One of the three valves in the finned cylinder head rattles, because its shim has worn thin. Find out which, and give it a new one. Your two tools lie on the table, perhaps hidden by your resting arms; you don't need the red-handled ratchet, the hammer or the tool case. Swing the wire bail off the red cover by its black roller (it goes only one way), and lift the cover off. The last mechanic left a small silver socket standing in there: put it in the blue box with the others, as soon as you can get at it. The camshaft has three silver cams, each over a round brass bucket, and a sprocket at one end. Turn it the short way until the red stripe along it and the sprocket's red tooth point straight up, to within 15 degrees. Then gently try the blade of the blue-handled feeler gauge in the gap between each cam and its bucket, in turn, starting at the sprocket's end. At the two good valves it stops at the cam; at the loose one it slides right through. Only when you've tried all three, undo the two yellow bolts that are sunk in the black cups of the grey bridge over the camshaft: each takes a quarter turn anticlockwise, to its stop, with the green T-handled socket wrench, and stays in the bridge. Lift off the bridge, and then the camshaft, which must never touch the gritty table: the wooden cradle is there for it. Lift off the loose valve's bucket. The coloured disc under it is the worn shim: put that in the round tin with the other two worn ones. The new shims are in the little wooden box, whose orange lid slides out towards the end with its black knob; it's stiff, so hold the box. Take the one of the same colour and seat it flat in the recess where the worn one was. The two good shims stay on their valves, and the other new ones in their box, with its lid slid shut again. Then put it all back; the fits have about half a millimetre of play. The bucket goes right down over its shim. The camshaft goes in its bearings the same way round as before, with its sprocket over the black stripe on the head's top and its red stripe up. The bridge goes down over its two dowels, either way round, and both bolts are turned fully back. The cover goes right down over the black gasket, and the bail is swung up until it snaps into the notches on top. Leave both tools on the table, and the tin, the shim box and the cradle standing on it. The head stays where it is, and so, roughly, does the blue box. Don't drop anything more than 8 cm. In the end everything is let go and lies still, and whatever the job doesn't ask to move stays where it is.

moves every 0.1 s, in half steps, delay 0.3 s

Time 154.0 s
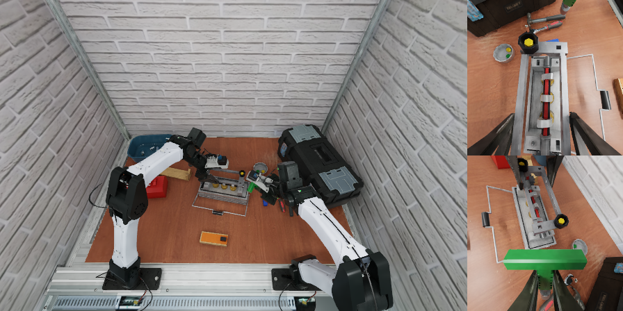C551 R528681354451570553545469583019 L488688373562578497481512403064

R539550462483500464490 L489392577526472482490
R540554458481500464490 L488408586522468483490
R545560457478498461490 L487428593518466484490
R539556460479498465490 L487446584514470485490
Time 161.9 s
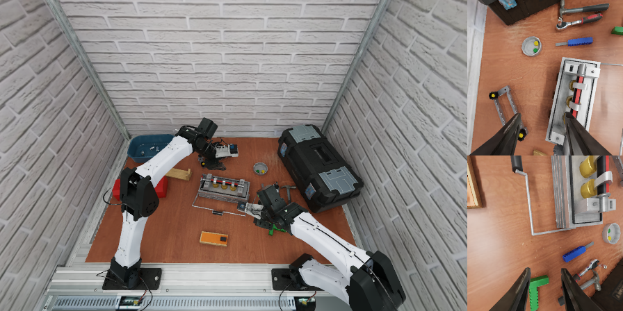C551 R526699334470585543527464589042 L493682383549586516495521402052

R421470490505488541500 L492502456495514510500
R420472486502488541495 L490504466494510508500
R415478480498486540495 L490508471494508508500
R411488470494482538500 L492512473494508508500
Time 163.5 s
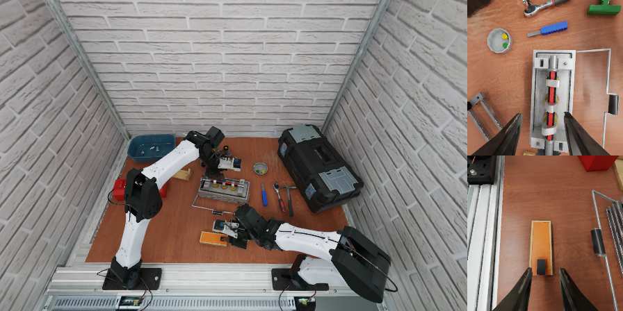C551 R493707314432572516514492599038 L494690373539592503480512403050

R484494501498498510500 L497518484491504505500
R484496501500498508500 L497516484493504504500
R487500501498498507500 L498514486493504504500
R486496502500498508500 L498512486493504504500
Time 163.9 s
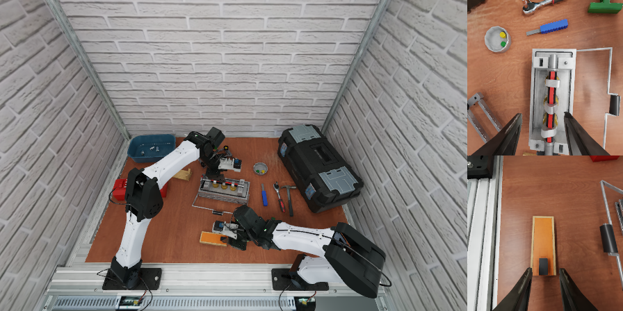C551 R494710314434574514514494599038 L494691373539592503480511403050

R486490502501498510500 L497512484493504504500
R484484503502498511500 L498512486494504503500
R484482503502500511500 L498508486494504503500
R484484503502498511500 L497510484494504503500
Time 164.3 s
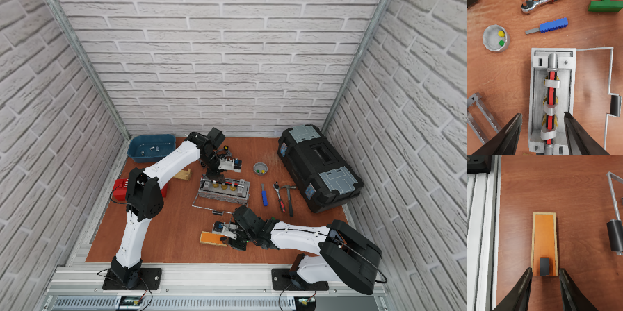C551 R494712313435575513514495599038 L494692373538592502480511403050

R484482503502498511500 L498508486494504503500
R486484502501498510500 L499508487494504503500
R490488501501500507500 L499508490
R494492503 L500504494
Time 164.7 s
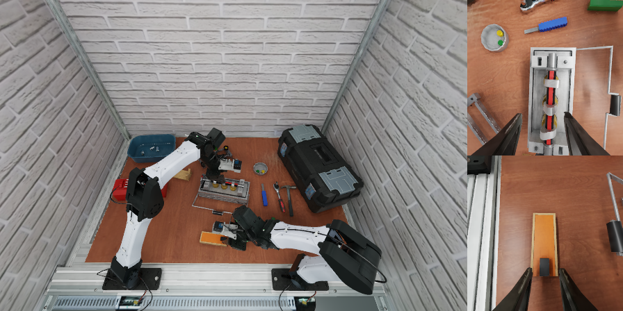C551 R493711313434574513513495599038 L494692373538593501479510403050

R497496503
R499498501 L503494500
R500498500 L503494500
L503494503
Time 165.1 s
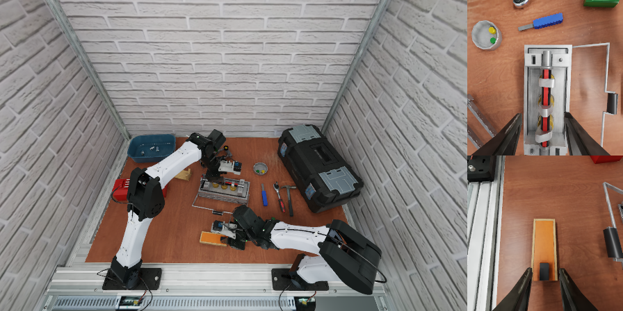C551 R492710314432572513513495599038 L493694371536593499478507403050

L503494503
L503494503
hold
hold
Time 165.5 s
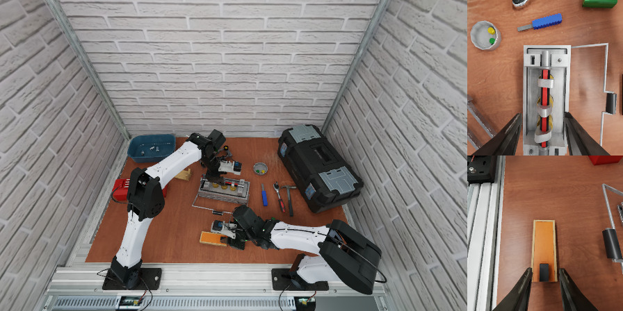C551 R492710314432572513513495599038 L493693371537593498478507403050

hold
L500512500499498501500
L499524499497498503500
L499532499496498504500
L497540497494498505500
L499542496493498507500
L499534496494498505500
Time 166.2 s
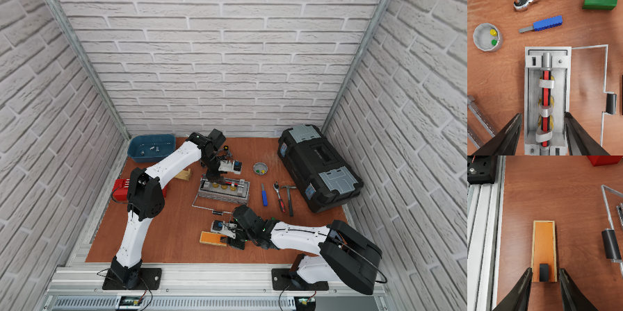C551 R492709314431572513513495599038 L494693371537593498478507403050

L499530496496498504500
L499528496496498504500
L497530494496498504500
L497534494494498505500
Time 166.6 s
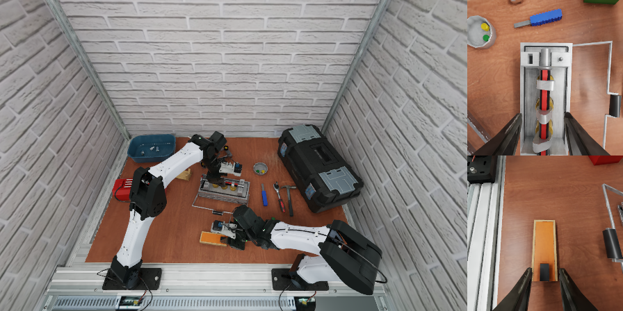C551 R492710313432572513513495599038 L493697371535593496478504403050

L497530494494498505500
L499524496496498504500
L499518496
L499512499
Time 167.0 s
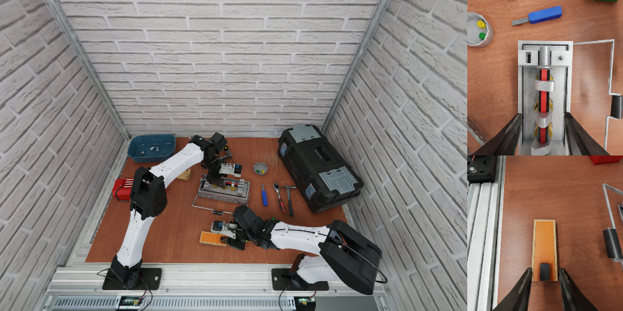C551 R492710313432572513513495599038 L493699371535594495478503403050

L499512499
L499512496
L499512496
L499508499
hold
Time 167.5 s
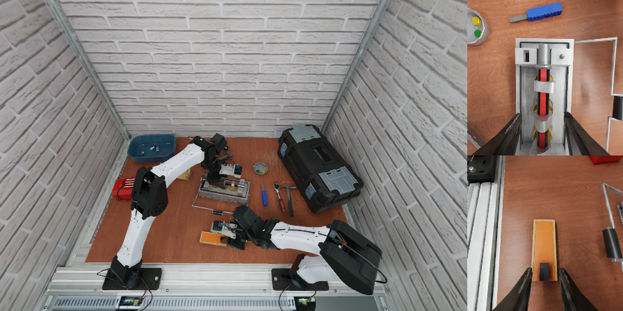C551 R492710314432572513514495599038 L493700371534594494478502403050

hold
hold
L499500501501500501460
L499500501501500501460
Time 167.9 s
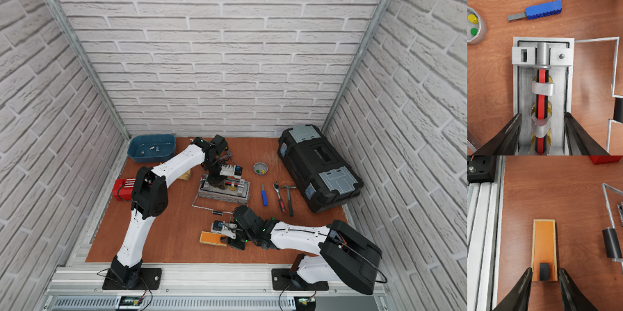C551 R492710314432572513514495599038 L493701370534594494478502402050

L499500501501500501470
L497500500499500501478
L497500500500500500477
L497500500500500500477
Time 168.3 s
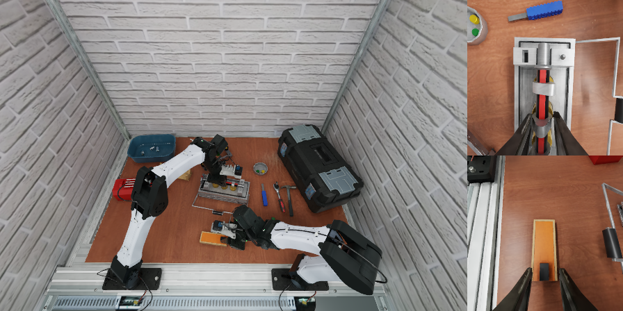C551 R492710314432572513514495599038 L494701371534594494478502402024

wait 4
L500486500503500500490
L500472500506502497490
L500450503510502493490
L498426504516504491490
L484402515522500488490
L470380527526498484490
L451378541529498485490
L433392555528498486490
L432412553525500489490
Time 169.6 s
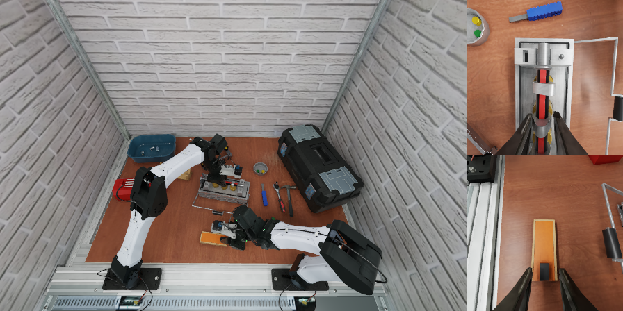C551 R492710314432572513514495599038 L493699371534594496478504403024

L432430550523502493490
L435434545525504491490
L432430547525504491490
L427434547526504493490
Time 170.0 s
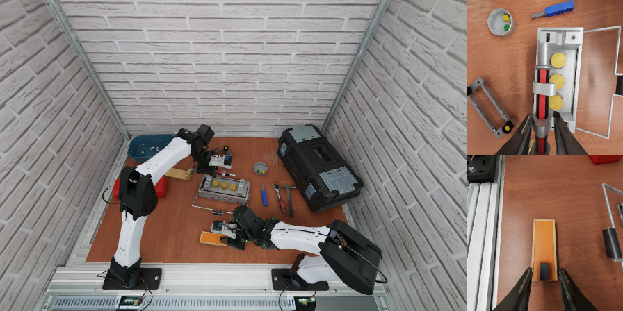C551 R492710314432572513514495599038 L482691378537593504482512402024

L425440548524504494490
L427444544522506494490
L453444529520506493490
L455448527519506494490
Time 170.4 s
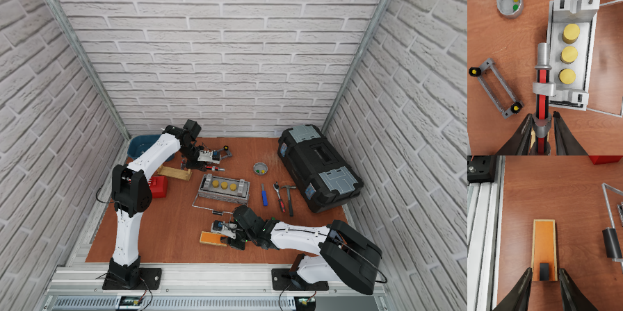C551 R492710314432572513514495599038 L468690386536593509483516403024

L449452530519506494490
L436456533520506495490
L452456527517506495490
L448466526514504495490
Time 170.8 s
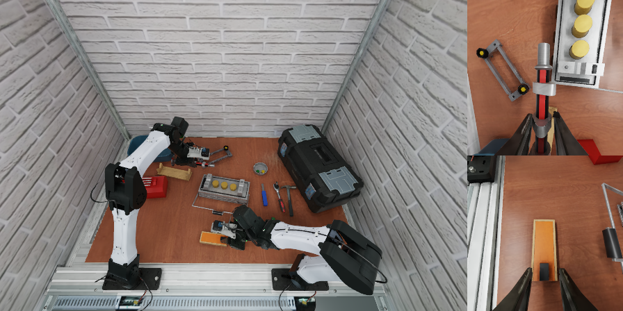C551 R492710314432572513514495599038 L459690390535593512483519403024

L446474524514506495490
L438482526513506496490
L429496526510506496490
L422508524506504497490
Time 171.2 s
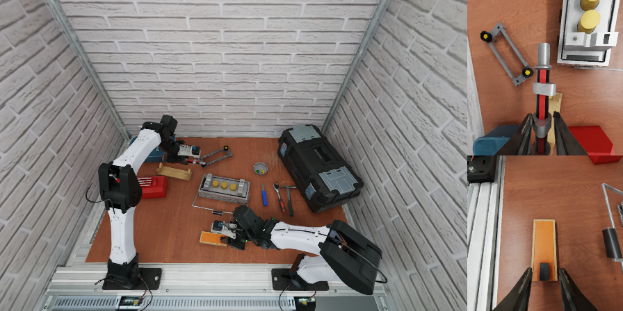C551 R492710314432572513514495599038 L447690394534593515483522404024

L430520520503506497490
L447534516499506496490
L464536511497506494490
L480528507496506493490
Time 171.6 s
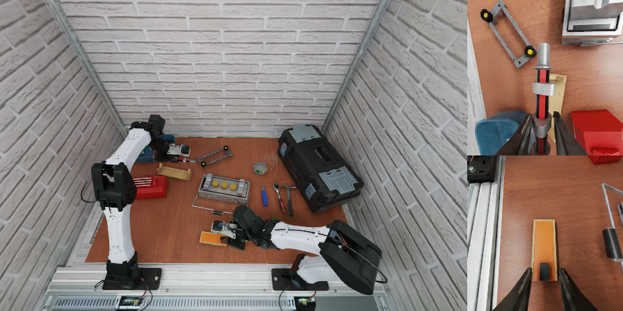C551 R492710314432572513514495599038 L433693398532593517484522404024

L494526505496506493490
L503522503496506493490
L508514503498504491490
L507506505499504490490
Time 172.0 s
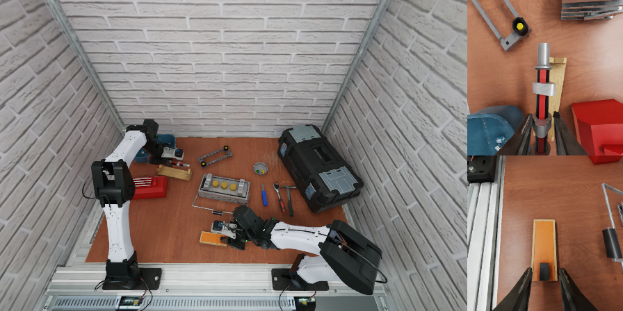C551 R492710314432572513514495599038 L427702398531594511483517403024

L507498505500502492490
L507498505500502492490
L507498505500502492490
L507500505500502492490
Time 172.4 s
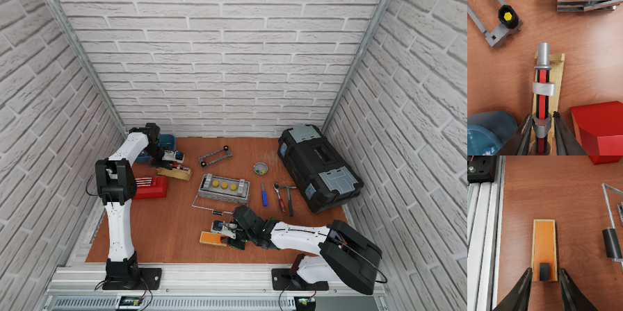C551 R492710314432572513514495599038 L427706398531595508482514403024

L507502505500502492490
L507498505500502492490
L505492506503502492490
L507488507503502492490
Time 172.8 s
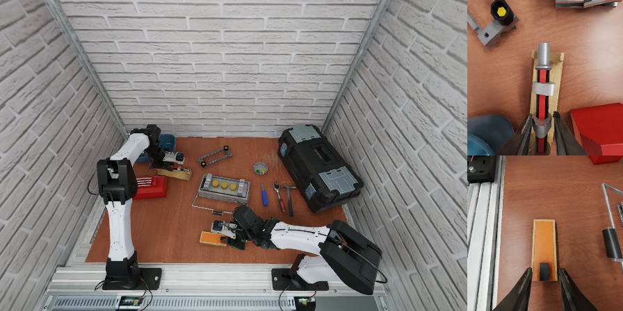C551 R492710314432572513514495599038 L427709397531595505482511402024

L507484507503500492490
L507484507503500492490
L507482507503500492490
L507484507505500493490
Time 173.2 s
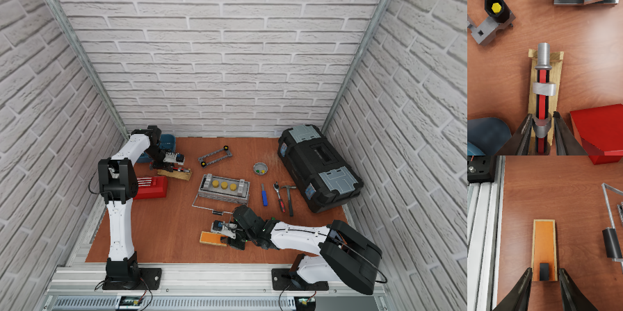C551 R492710314432572513514495599038 L427710397531595504482510402024

L503486506503500494490
L503490503
L501492501
L500494500
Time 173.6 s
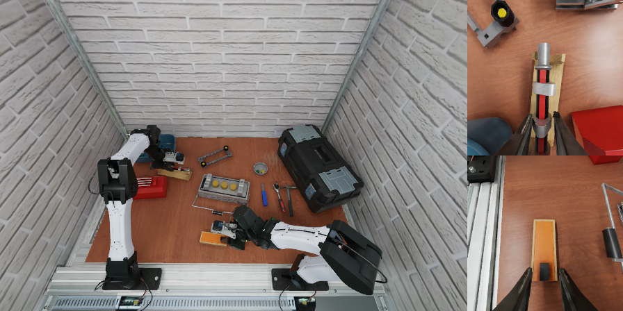C551 R492710314432572513514495599038 L427709397534594505482512402024

hold
hold
hold
hold
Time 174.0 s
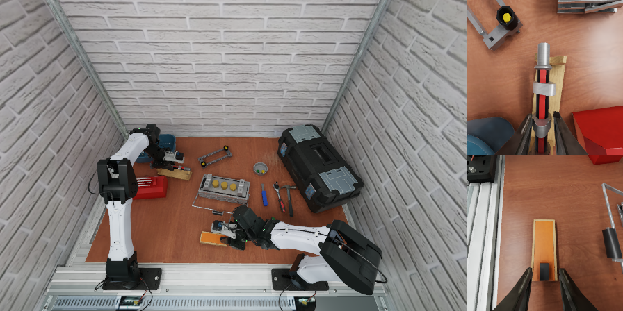C551 R492710314432572513514495599038 L428708398535594506482513402024

hold
L500506497499506501490
L502514493496510504490
L502520496494512503490
L502528496491512502490
L502530493491508502490
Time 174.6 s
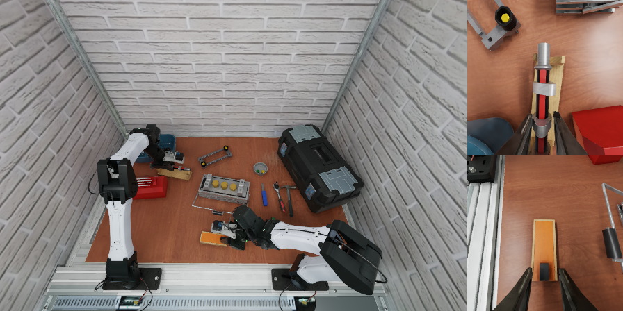C551 R492710314432572513514495599038 L428708398535594505481513403024

L502528493491506502490
L500526494494506503490
L500520497494504503490
L502524496494504503490
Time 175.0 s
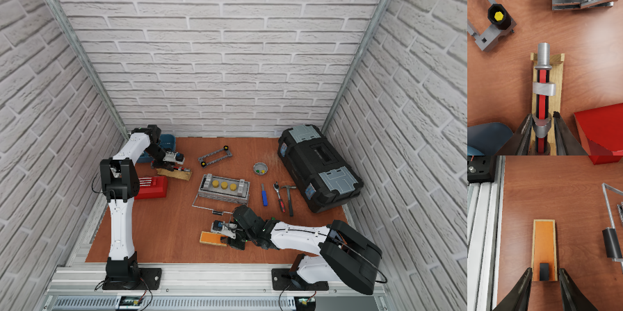C551 R492710314432572513514495599038 L428711398535594502477510403024

L502526496493502501490
L500524494494502503490
L500520494494502503490
L502514496
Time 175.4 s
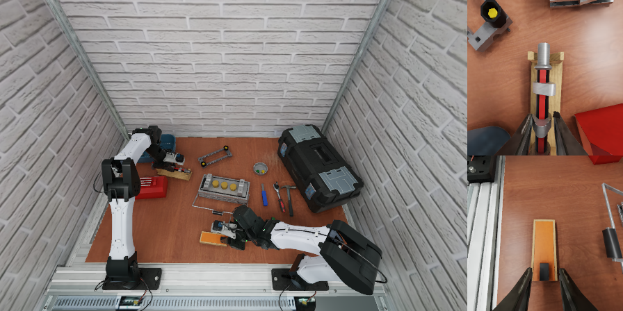C551 R492710314432572513514495599038 L428712398535594500475509404024

L502512496
L500514494
L502514493
L502514493
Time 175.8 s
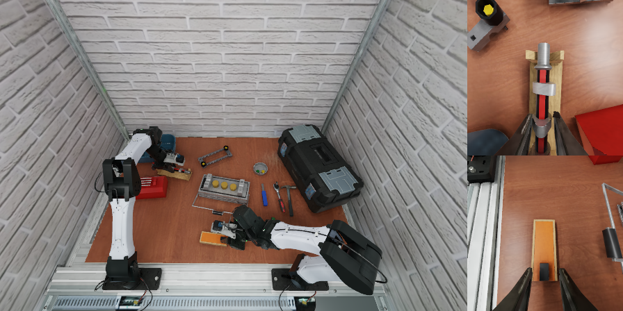C551 R492710314432572513514495599038 L428713398535594500475509404024

L500510494
L499506496
L497502497
L496502498
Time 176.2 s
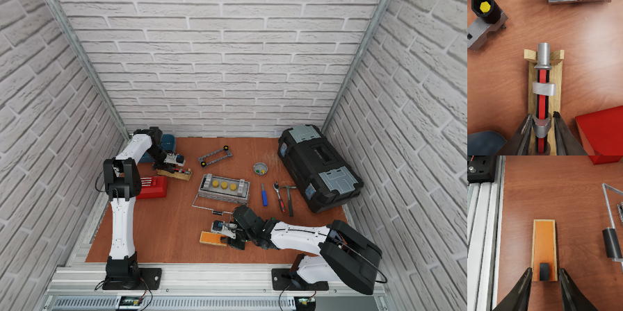C551 R492710314432572513514495599038 L428714398535594498475507403024

L496502498
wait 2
L499502499499500501523
L499502499499500501523
L499502499499500501520
hold
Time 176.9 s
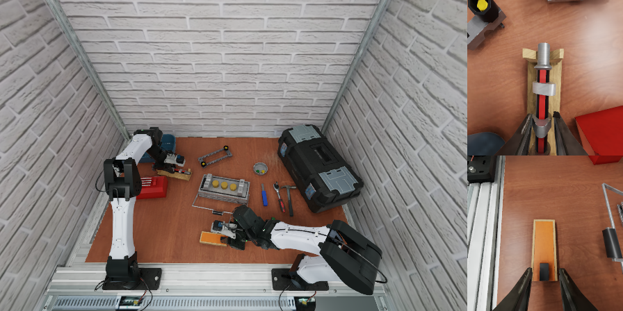C551 R492710314432572513514495599038 L428715398535594498475507404026

hold
hold
L501486507507498499500
L501468513511498498500
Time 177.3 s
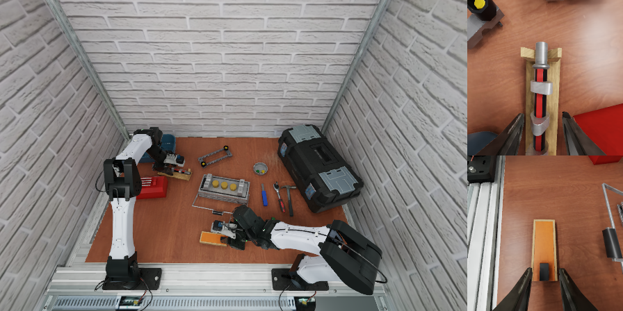C551 R492710314432572513514495599038 L427714397534594498475507404046

L505438514518500500500
L509406516526500499500
L526390517532498493500
L542388514536496489500
L566404502534494481500
L587422497531494475500
L589430500530494470500
L589430498532494466506
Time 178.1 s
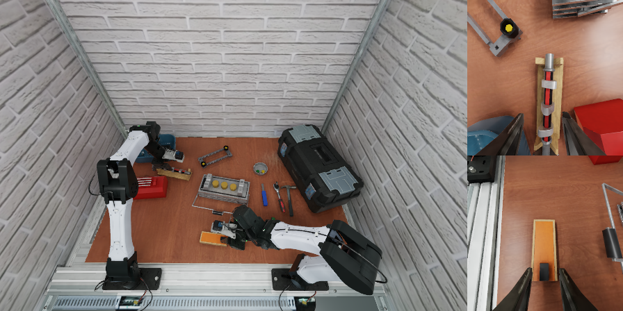C551 R492710314432572513514495599038 L429703398534594508475517405046

L588426493532494463506
L589420485533494462500
L568428501530496468500
L567430494529498466500
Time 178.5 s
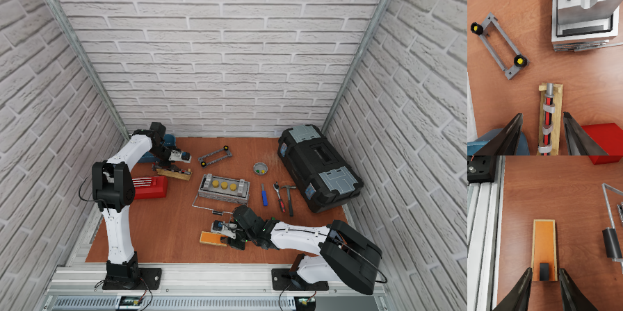C551 R492710314432572513514495599038 L441698394543589515479526406050

L566432484527498465500
L573434461525500462500
L562432476523502469500
L564430475526504466500
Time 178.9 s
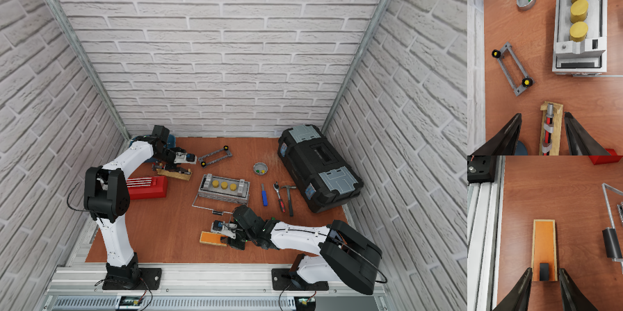C551 R492710314432572513514495599038 L451693389553582523484536408051

L561438466525504464500
L564446442519506461500
L553444463520506468500
L551442464520506466506
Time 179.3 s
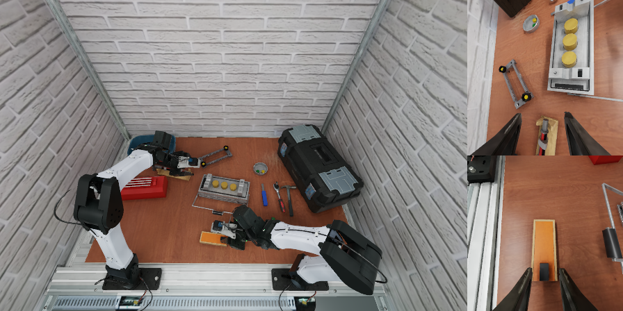C551 R492710314432572513514495599038 L459690381562573527489542410051

L548450454517506466506
L552460432515510463500
L545456451516510470500
L541458455514510468500
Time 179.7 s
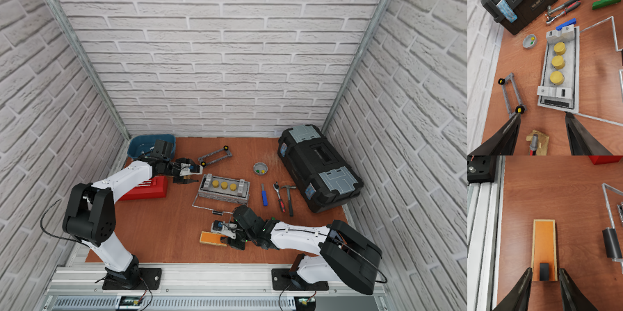C551 R492710314432572513514495599038 L465688373570566527492545411055

L538464450512510468500
L539476427507512466500
L534470445510510472500
L530468449511510471500
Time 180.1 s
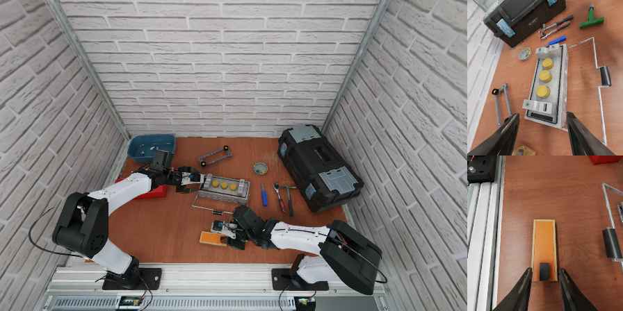C551 R492710314432572513514495599037 L470689363577559525494546411057

L526470445511510471500
L525482423507514469500
L524476443507512475500
L521474446507512475506
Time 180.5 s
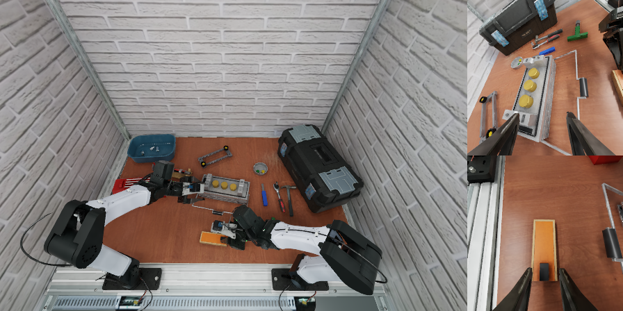C551 R492710314432572513514495599037 L473692352583552520495543410057

L519476440506514473506
L516490419503516473500
L514484441505514476500
L513486445504512478500
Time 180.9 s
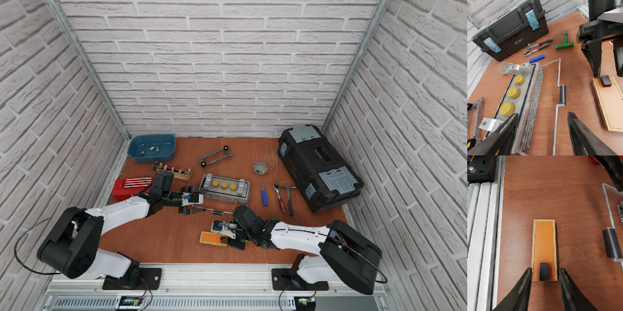C551 R492710314432572513514495599037 L475695343587547515494540409061

L510488442501512477500
L507494439501512480500
L505506439494512484500
L504508448492510485500
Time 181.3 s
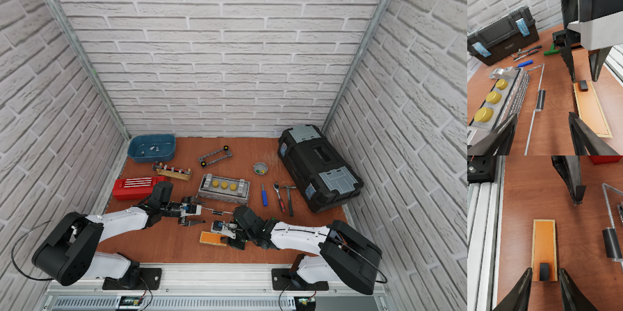C551 R492710314432572513514495599037 L476699331590543508492535407062

L502506458495510486500
L502514466492508491500
L501514475492506494500
L503516476492506494500
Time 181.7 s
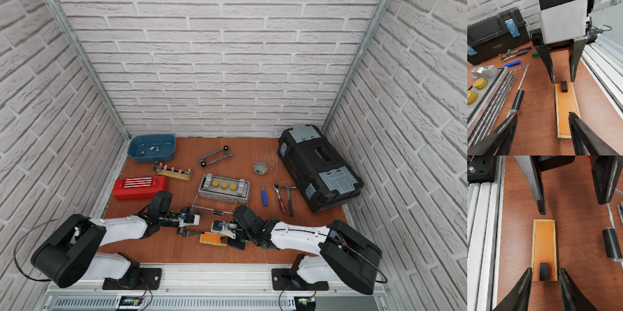C551 R492710314432572513514495599037 L475705322591541501489527404062

L503508479495506494500
L502506482496506493500
L504500486499506493500
L502502485497504494500
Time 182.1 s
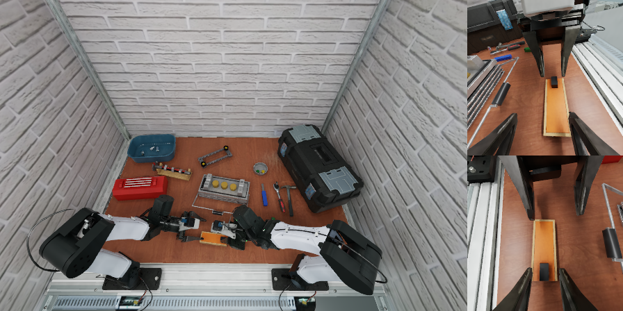C551 R492710314432572513514495599037 L474709320590543498488520403062

L502500487497504494500
L502500487499504493500
L501502486497504494500
L502502487497504494500
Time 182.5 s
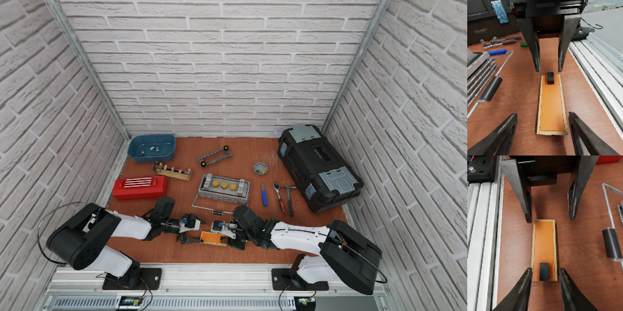C551 R492710314432572513514495599037 L474712318590544495488515402062

L502496487500504494500
L503492489502504493500
L503486492503504492500
L505486490503504492500
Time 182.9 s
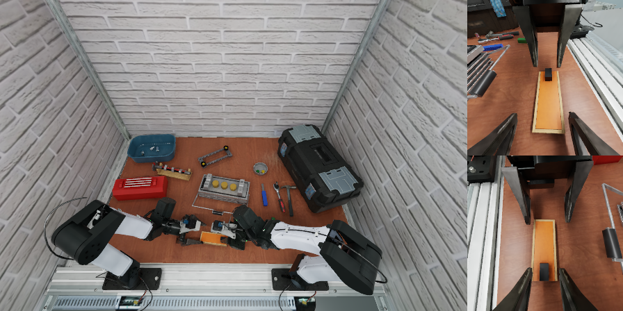C551 R492710314432572513514495599037 L474715318589546494487511401062

L505486490503504492500
L503486492503504492500
L505488493505504493500
L503488497505502493500
L503490500506502495500
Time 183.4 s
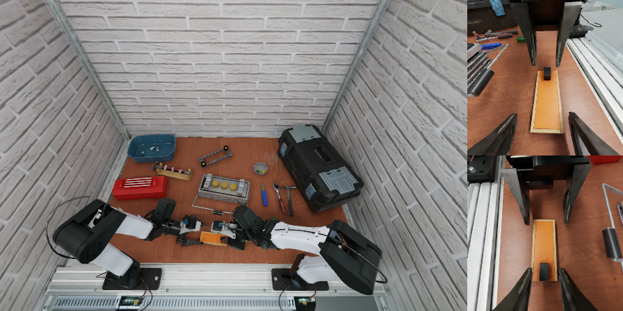C551 R492710314432572513514495599037 L474715317589545493487510401062

L501492501
L501494501
hold
hold
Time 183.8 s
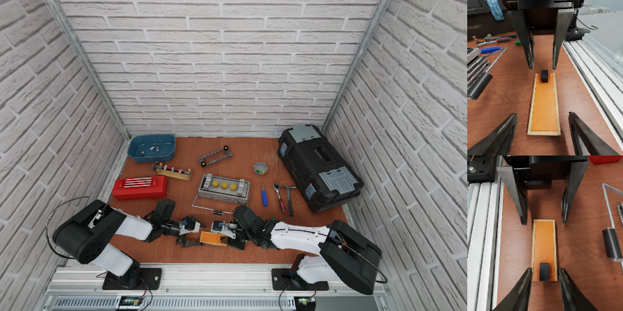C551 R492710314432572513514495599037 L474714316590543492486512402062

hold
hold
hold
hold
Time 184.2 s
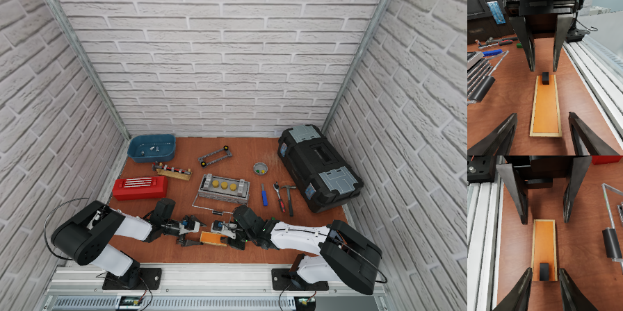C551 R492710314432572513514495599037 L474713316590542493486514402062

R501510499497500497500 L499514499494500503500
R501518499496500496500 L499522499491500505500
R501524499493500493500 L499528499487500506500
R501522499495500494500 L499520501491500505500
R501520499495500494500 L501516504493500504500
R503520497495500494500 L501514507494500503500
R503524497493500493500 L501520507493500504500
R503526497493500493500 L503520506491500505500
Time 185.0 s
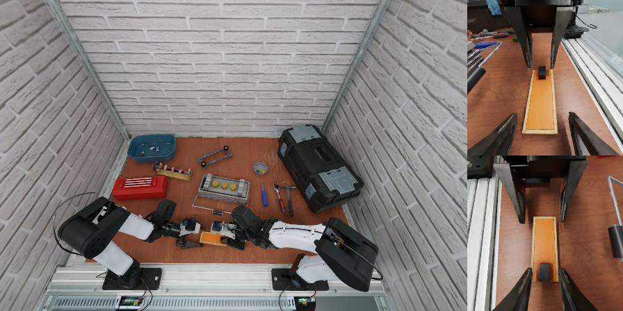C551 R492712313433574512513496599037 L474716315589544491486508401062

R503522497495500494500 L503514506494500503500
R501516499496500496500 L504508507
R501510499 L501506507
R501510499 L502504509
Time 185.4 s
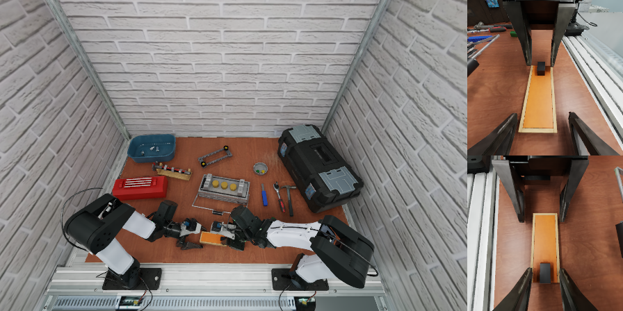C551 R492714313435576510513498599037 L474719315588546489486504401062

R501510499 L502502509
R501510499 L504502507
R501508499 L503500506
R501504499 L501500504
